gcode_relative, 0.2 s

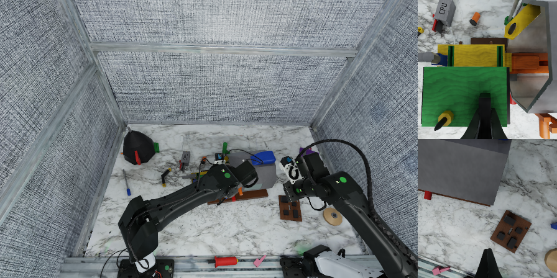R 233 -218 196, 37 14 -92, 34 -94 -1, 0. L 263 33 182, 50 5 -86, 12 -99 1, 12. Camera -92 98 900, 63 -3 -78, -1 -100 3

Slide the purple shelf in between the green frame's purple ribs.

T2 G91 G1 X2.8 Y0.3 Z0.1 A-0.2 B-0.4 C-0.4 S0.0
